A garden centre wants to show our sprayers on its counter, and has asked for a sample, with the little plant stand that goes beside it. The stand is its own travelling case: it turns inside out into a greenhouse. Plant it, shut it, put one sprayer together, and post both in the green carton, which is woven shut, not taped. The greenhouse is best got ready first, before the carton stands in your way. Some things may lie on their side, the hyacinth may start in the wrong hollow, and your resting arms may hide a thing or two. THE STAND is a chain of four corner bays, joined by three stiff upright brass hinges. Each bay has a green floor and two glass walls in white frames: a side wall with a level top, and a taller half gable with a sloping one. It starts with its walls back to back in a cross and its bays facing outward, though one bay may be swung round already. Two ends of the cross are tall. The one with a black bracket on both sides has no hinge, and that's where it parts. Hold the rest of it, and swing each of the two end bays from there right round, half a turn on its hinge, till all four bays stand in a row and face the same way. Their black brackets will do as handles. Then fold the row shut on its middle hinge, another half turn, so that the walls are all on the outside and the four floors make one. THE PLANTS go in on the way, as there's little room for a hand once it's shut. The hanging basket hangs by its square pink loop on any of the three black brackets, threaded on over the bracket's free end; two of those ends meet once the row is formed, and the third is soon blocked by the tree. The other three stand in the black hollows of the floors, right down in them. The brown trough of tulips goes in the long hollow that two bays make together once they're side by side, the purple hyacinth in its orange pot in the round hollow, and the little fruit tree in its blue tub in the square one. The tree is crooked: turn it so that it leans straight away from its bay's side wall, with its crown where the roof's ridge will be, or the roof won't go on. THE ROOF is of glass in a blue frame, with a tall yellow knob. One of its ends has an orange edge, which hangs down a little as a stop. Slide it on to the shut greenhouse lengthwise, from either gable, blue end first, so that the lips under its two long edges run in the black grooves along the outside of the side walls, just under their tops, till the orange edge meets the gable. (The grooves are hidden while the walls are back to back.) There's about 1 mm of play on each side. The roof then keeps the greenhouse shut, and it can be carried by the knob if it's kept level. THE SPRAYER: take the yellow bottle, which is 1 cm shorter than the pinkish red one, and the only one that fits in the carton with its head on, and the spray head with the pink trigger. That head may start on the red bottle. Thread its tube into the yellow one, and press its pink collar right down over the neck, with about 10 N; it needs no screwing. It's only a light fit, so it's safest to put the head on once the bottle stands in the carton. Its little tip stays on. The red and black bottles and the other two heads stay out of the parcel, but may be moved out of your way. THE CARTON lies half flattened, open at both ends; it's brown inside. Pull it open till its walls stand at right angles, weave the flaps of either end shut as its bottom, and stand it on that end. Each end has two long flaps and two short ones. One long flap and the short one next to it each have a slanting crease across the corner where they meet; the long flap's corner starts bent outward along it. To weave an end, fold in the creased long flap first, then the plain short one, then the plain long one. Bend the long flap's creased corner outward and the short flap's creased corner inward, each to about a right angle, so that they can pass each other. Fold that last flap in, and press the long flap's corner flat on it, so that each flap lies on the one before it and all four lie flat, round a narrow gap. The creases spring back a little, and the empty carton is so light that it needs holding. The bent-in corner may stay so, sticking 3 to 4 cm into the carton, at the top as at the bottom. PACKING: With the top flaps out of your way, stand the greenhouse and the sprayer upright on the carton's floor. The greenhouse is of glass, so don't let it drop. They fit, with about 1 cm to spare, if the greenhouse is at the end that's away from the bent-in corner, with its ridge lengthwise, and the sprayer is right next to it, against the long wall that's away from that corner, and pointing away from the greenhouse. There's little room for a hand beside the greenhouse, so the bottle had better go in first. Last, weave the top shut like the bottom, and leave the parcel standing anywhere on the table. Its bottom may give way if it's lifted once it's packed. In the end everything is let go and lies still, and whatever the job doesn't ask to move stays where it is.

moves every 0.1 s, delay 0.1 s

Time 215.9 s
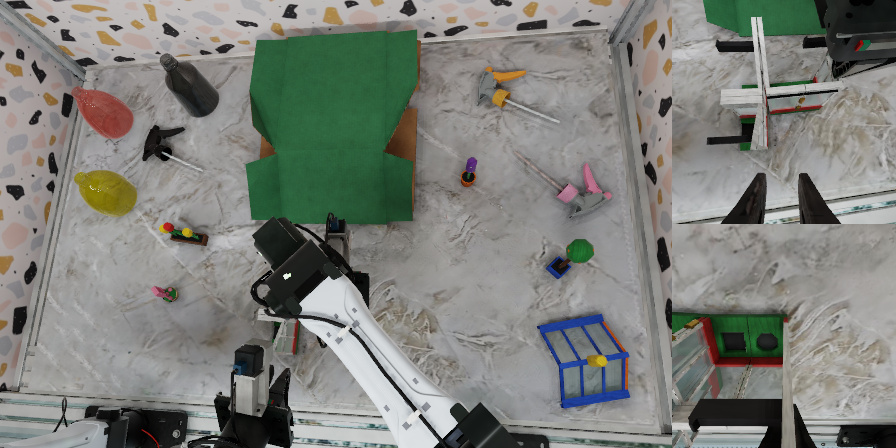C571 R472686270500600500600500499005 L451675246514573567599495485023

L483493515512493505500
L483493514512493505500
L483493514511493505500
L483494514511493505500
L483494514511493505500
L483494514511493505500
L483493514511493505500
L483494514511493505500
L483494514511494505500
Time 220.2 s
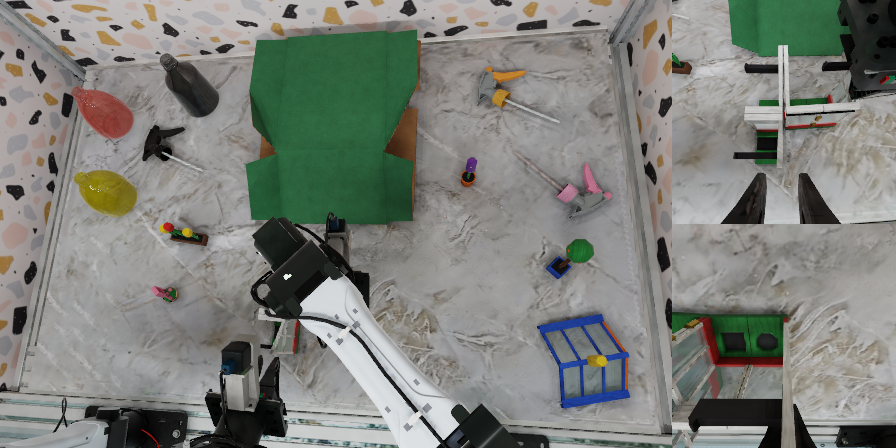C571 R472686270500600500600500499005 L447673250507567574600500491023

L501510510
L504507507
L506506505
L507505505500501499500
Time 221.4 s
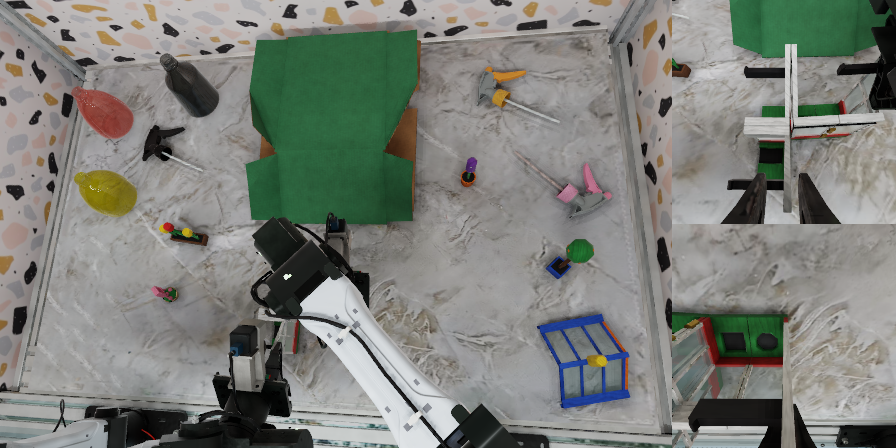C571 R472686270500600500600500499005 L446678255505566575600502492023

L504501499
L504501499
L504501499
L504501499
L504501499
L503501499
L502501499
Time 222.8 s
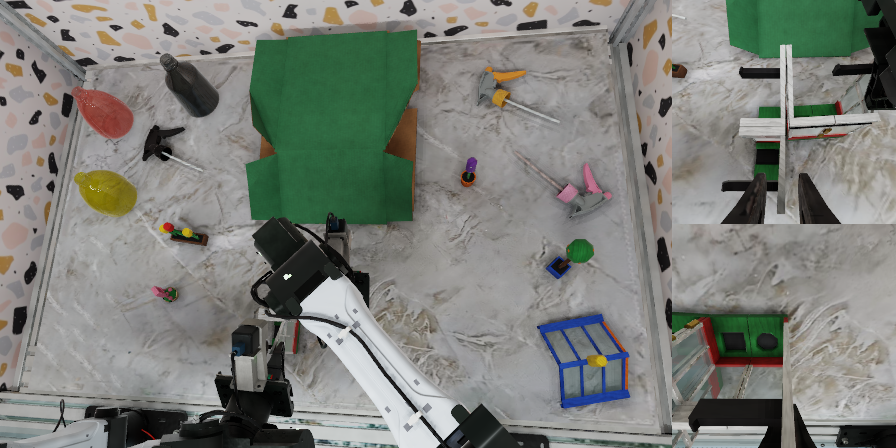C571 R472686270500600500600500499005 L447678255506566575600501491007

L500501499500500500493
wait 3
R500497502500498500497 L499497498500503500496
R501493504500497500497 L498493496500507500497
R501492508500493500497 L496493493500514500497
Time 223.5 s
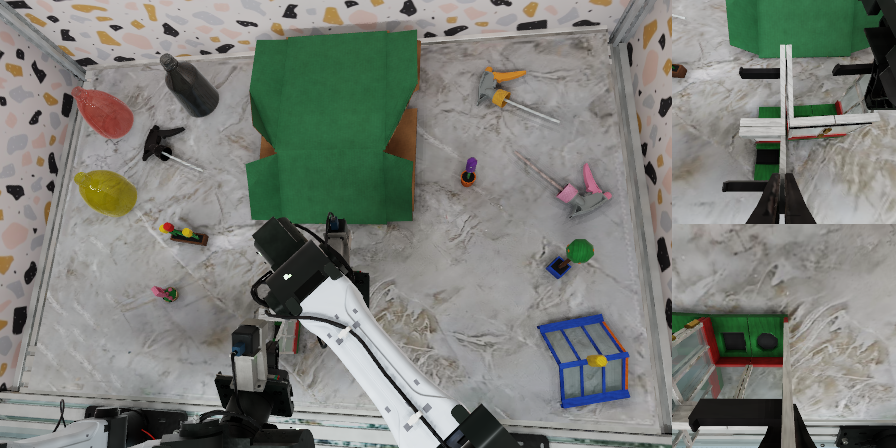C571 R472686270500600500600500499005 L447678255507566575600501490005

R500492511500490500497 L494492490500520500497
R500494513499487500497 L494494487499524500496
R501498513499487499497 L495497485498526500497
R501501513498486499497 L498500484497528501496
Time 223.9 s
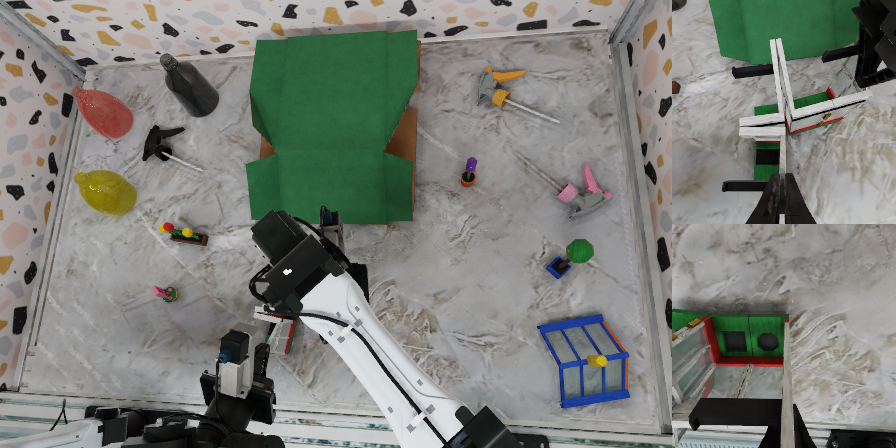C571 R472683273499600502600501510005 L443676253521564574596501471005

R501502513498487499497 L499500484497529501497
R500502514498486499497 L500499485497529501496
R499503514498486499497 L499500486497530501497
R499503514498486499497 L498501488498530501496
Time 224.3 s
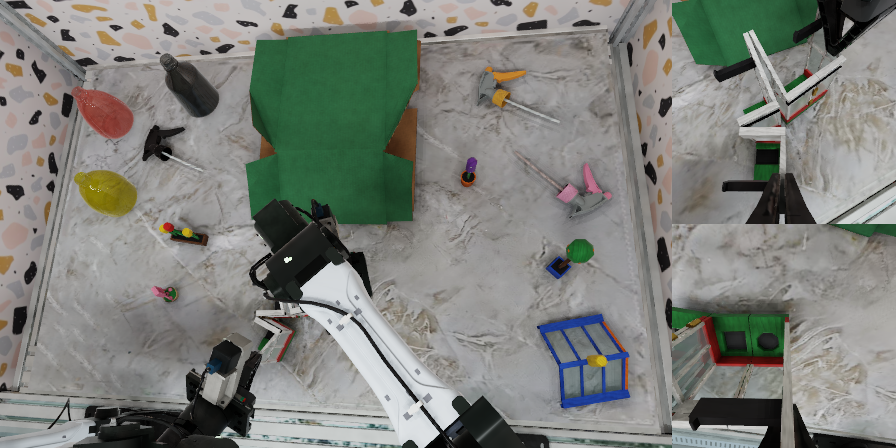C571 R472683276499600502597500523005 L441676250539564566586502448005

R498503513498486499497 L498501488498531501497
R498503513498485499497 L499500488498531501497
R497503513498485499497 L500500488497532501496
R497504511498484498497 L501500488497533501497
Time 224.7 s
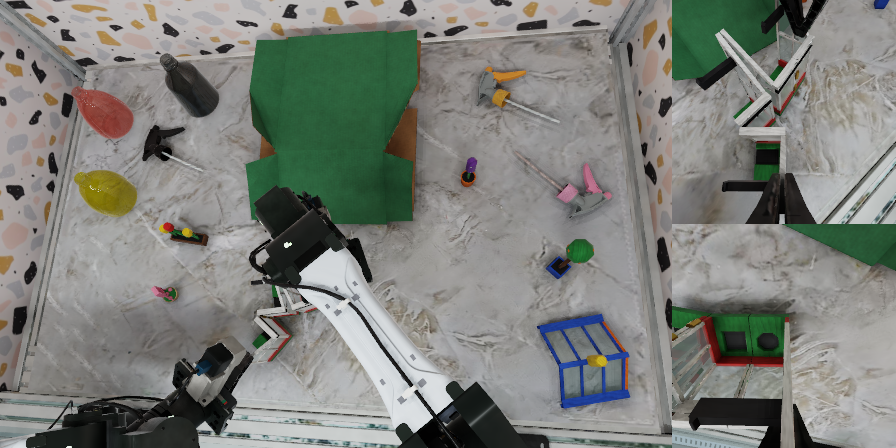C571 R472683280499600502594500533005 L438675250552565556571503429005

R496504510498483498497 L501501487497534500496
R495504509498482498497 L502502485497535500497
R495504509498482498497 L502502485497535500497
R494504508498481498497 L503502485497536500497
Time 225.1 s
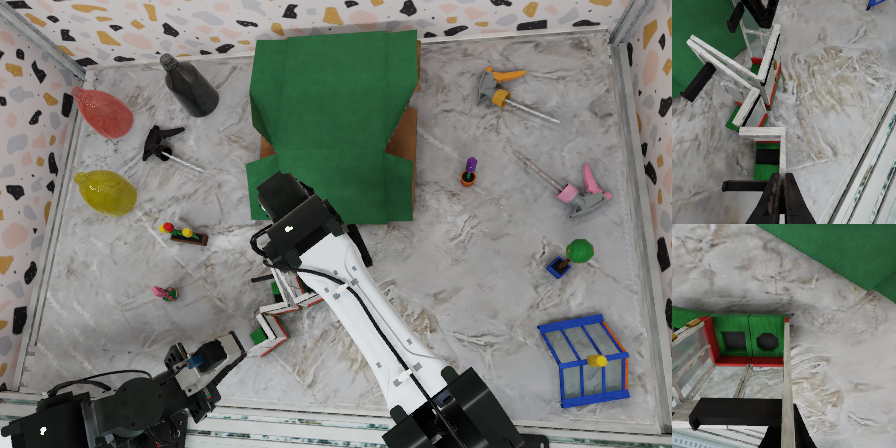C571 R472683285499600503590500543005 L436675252563566541551504414005

R493504506498481498497 L503501485497536499497
R491504504498480498497 L503500485497536498497
R490504503497480498497 L503498486497536498497
R489504503497480498497 L504496488497536498497
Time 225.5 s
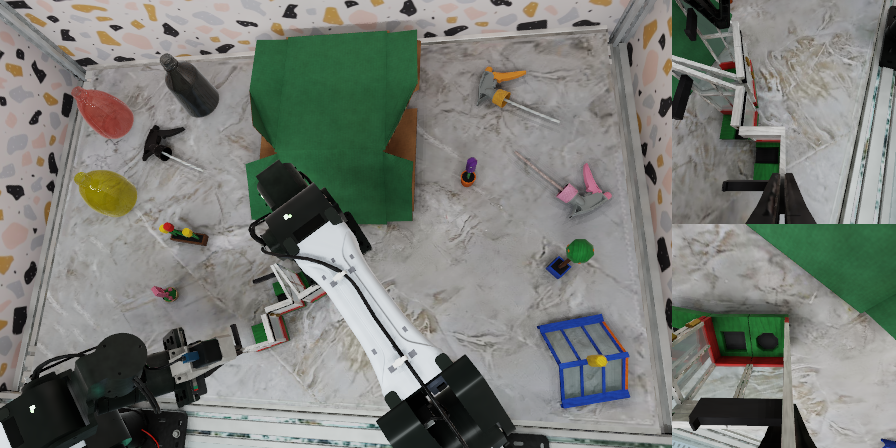C571 R472683288500600504585498553005 L434676253570567525529505405005

R488504502496481499497 L504494490497535497496
R486504500496481500497 L504494491497534497496
R485504499495482501497 L504493492497533496496
R483503499495482501497 L504492494497532496496
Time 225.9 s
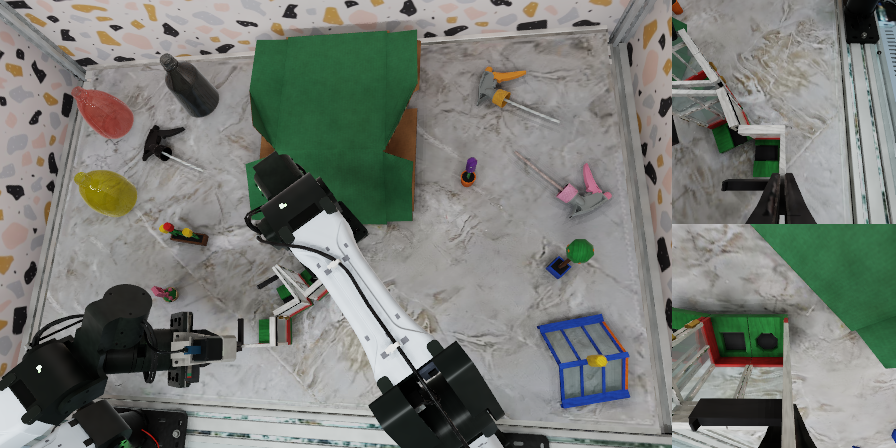C571 R471683291502600504575496566005 L434677254573569503500505400005

R482503499495483501497 L503492496497531496496
R482503498496483502497 L502493498496530496496
R481502497496483502497 L500494498495528497496
R483502494495487502497 L500492494495520497496
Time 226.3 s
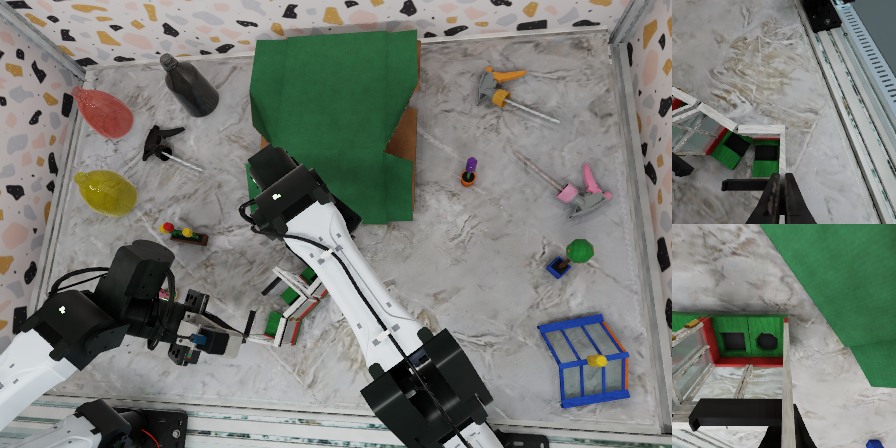C571 R470683294503600504565495576005 L436678257570569481469505405005

R481502494495488503497 L499492494494516497496
R481502492495489503497 L499492493494515498496
R483503493495489503497 L501492495493515498496
R484506494495491503497 L501495496493512497496
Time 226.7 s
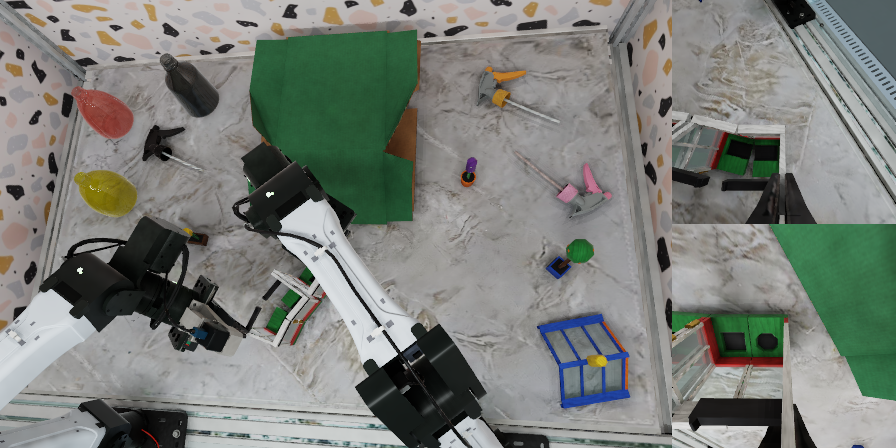C571 R468683295503600505557494582005 L436678259564570469452506413005

R484508493495492503497 L500498494493510497496
R484509493495493503497 L500499494492507498496
R485508493495493503497 L500498493493505498496
R487508494495495503497 L500498493493502498496
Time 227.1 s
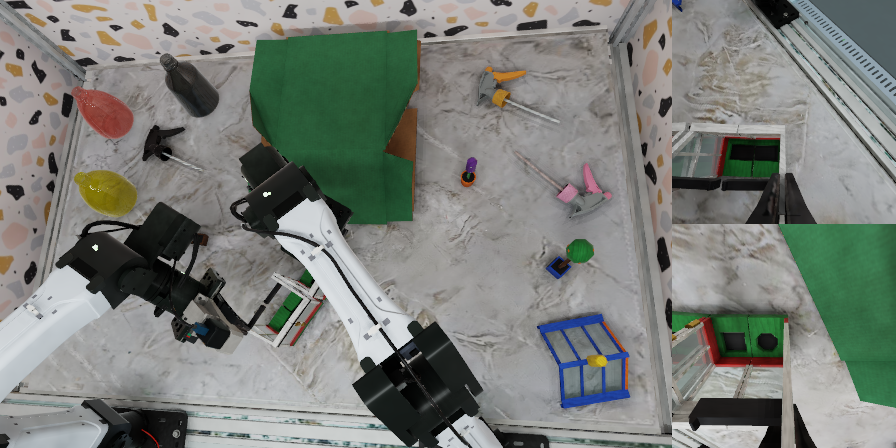C571 R467684295503600504553495585005 L436678260560570461441506419005

R487507494495496503497 L500498493493500498496
R487507494495496503497 L500498493493500499496
R487507494495496503497 L500498493493500499496
R487507494495496503497 L500498493493499499496
R488507494495496503497 L500498493493499499497
R488507494495496503497 L500498493492499499497
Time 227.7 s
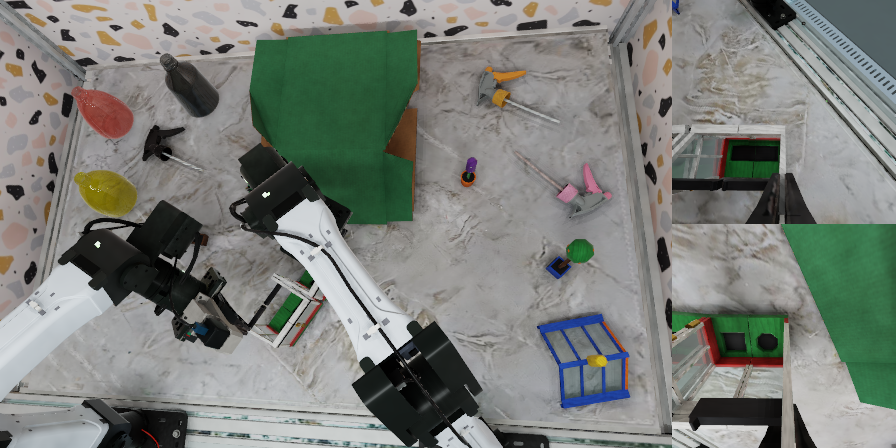C571 R467684295503600504552495585005 L436678260560569461441506420005

R489507494495497503497 L500498493493499499497
R489507494495497503497 L500498493493500499497
R489509494495497503497 L500499493493500499497
R489512494495498503497 L500500493493500499497
R489511494495498503497 L501500494493499499497
R489511494495498503497 L501500494493499499497
R489511494495498503517 L501500493493499499516
R489511494495498503517 L501500493493500499516
R491511494495498502513 L500500494493500499513
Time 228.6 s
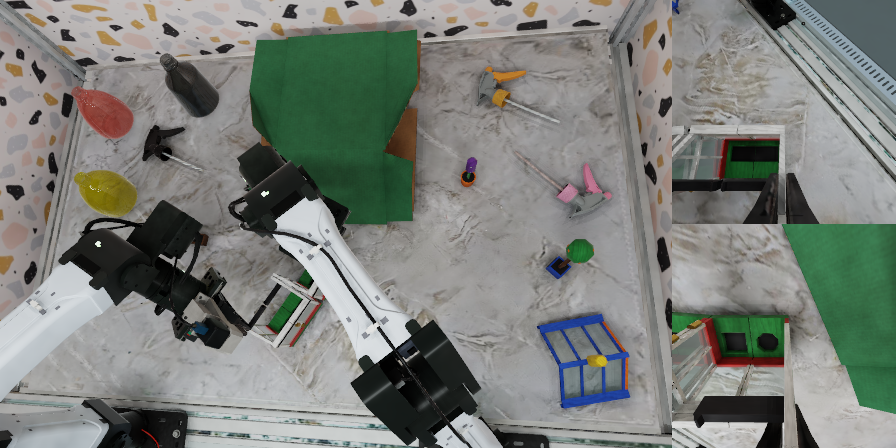C571 R465684295500600504551497586013 L436679259560569460441505419013

R500512494496499497500 L501497495495500498500
R503512494496500496500 L501497496496500499500
R504512494496500496500 L501497496496499499500
R504499493496500496500 L491487502496499499500
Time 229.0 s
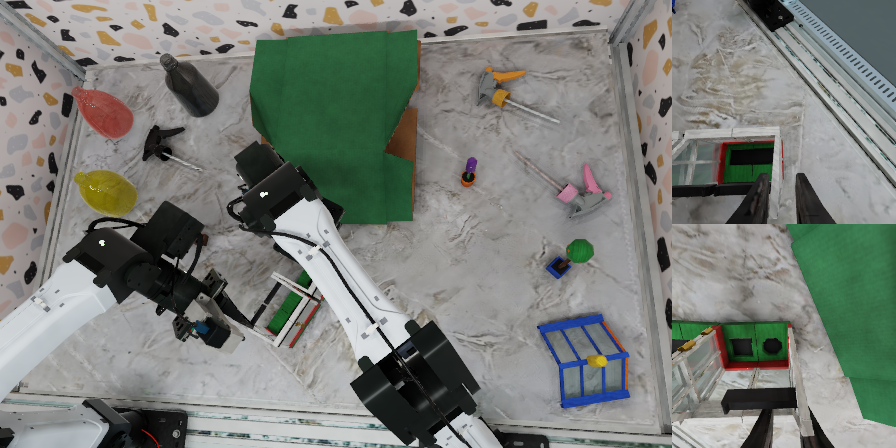C571 R463683295496600504550498587020 L436679259560568459441503419019

R504486493496500496500 L481477508496498499500
R499480481498501498500 L475474510496492500500
R497481469499503500500 L475474508497486499500
R501490465498504498500 L482479499496487499500
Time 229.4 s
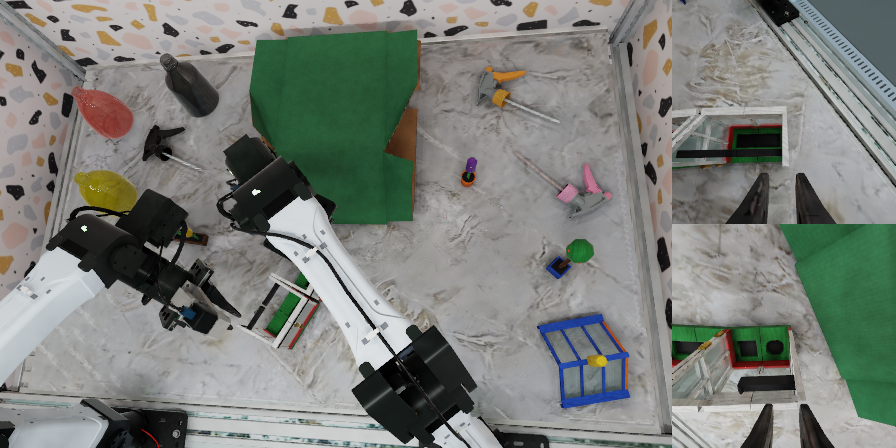C571 R459678294492600505548500588020 L431676264561569461446501416019

R502492463501507501506 L484480496497485499500
R501495466504510503506 L485482496496483499500
R502500469505511503500 L486485497496482500500
R497500474506510504500 L484484501497479500500
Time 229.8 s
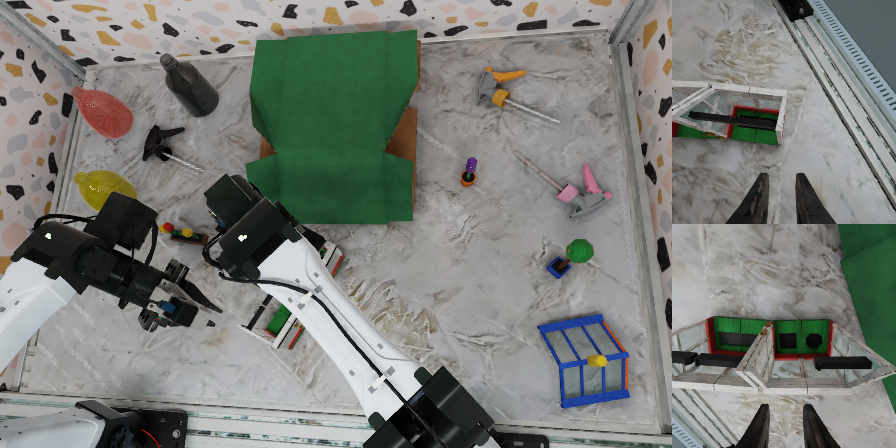C571 R455675280487599503548504588025 L424674264565570469458498409019

R495501480507511505500 L483484504498476500500
R500503491505510502500 L480484505498473500505
R505504500504509499500 L480483506498472500505
R508504508504508497500 L480484506498472500500
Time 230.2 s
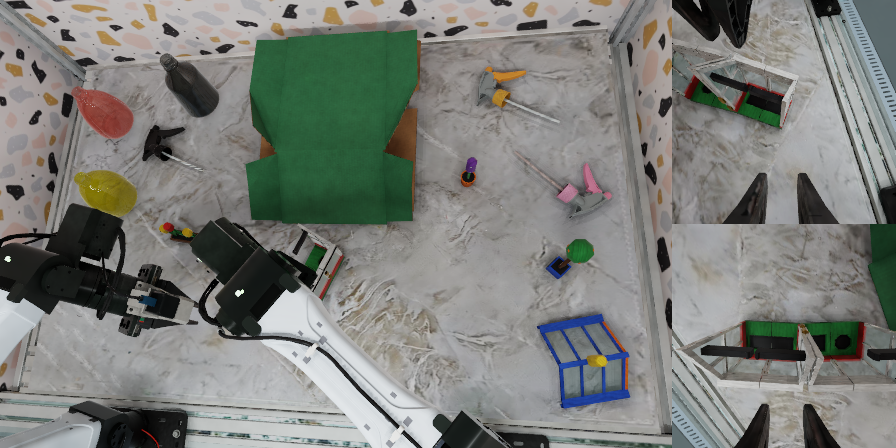C571 R450674271478597507550505586025 L417671266568572486484496401024

R511506508503508496500 L480484507498472500500
R513506508503507495500 L479486506497472500500
R514506508503507495500 L479485506498472499500
R515506507503506494500 L479486506498472499500
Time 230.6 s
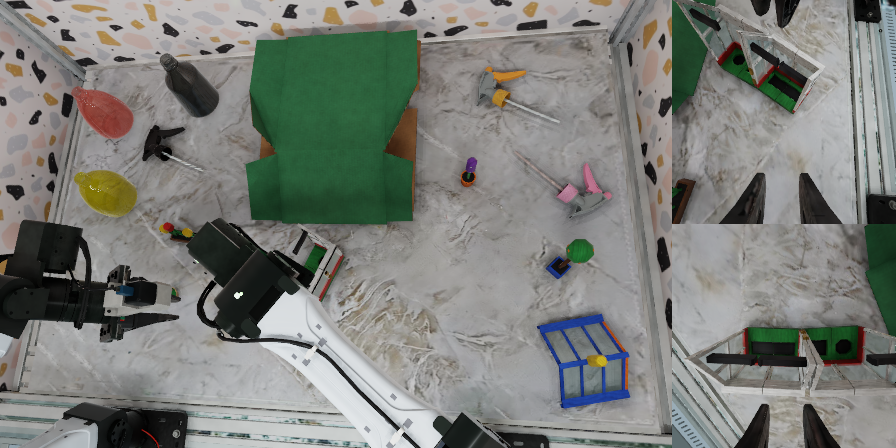C571 R449674272477597508551505586025 L409669268567575503512494401024

R515507507503506494500 L479486506498472500500
R515507507503506494500 L479486507499472500500
R515507507503506494500 L478486507499471500500
R515507507503506494500 L477486507499471500505
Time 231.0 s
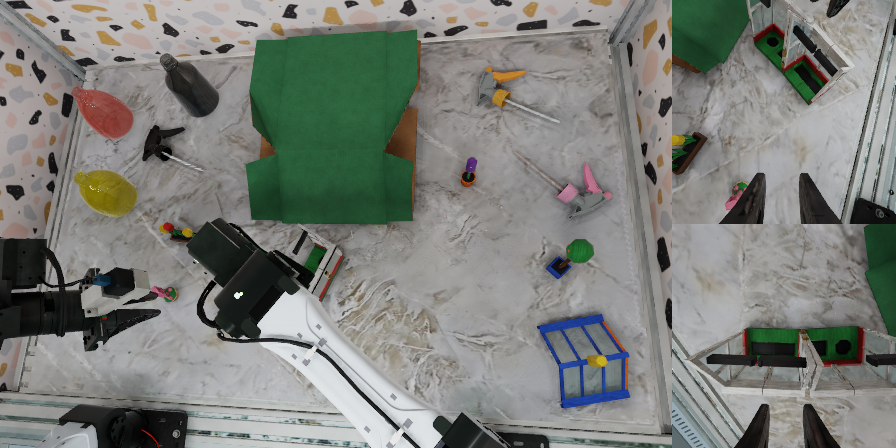C571 R449673272477597508552505586025 L401667270560577519539492408024

R515507507503506494500 L477486508499471500505
R514505506503505495500 L477487508500471500500
R510501505503504496500 L476486509500471501500
R506499504502502498500 L475485509501471501500
